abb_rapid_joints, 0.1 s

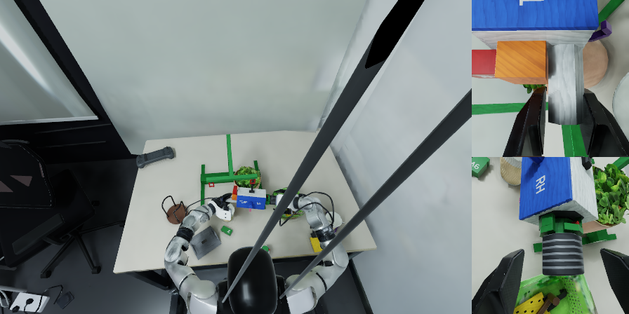R joints -51 -65 22 4 19 17 63, 360 -149 176, 46 62 -64, 87 -17 47, 66. L joints -61 49 -53 27 9 -25 -15, 410 48 135, 62 -72 -31, -38 8 -92, 24. Camera -59 41 1023, 62 -3 -78, -6 -100 -1
T_ROB_R: MoveAbsJ [-51.4,-65.2,22.1,3.6,18.9,17.1,62.5], vmax, fine, tool0;
T_ROB_R: g_MoveTo 65.8;
T_ROB_L: MoveAbsJ [-61.4,49.2,-52.7,27.3,9.3,-25.4,-14.8], vmax, fine, tool0;
T_ROB_L: g_MoveTo 24.0;

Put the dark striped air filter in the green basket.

T_ROB_R: MoveAbsJ [-53.0,-64.1,22.0,10.9,20.2,13.4,67.7], vmax, fine, tool0;
T_ROB_R: g_MoveTo 66.6;
T_ROB_L: g_MoveTo 0.0;
